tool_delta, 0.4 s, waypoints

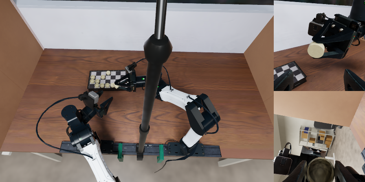R -91 677 441, -99 0 -13, -2 99 15, 29. L -142 671 370, 61 5 79, 79 -8 -61, 59. Camera 996, 0 86 51, 100 -1 0

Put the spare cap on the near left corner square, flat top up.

R486500514514496525495 L507501514494499499499
